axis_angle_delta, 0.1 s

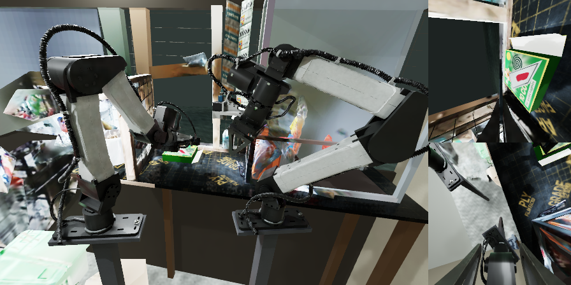R 70 -129 200, 21 30 -93, 82 -57 0, 60. L 370 60 105, 89 -21 -40, -39 9 -92, 4. Camera -415 -2 407, 92 -12 -37, -11 -99 5

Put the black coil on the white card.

right gripper: 6.0
left position: 0.9 -0.8 -1.1; rotation: -0.47 -0.88 0.01 1.7; gripper: 0.1
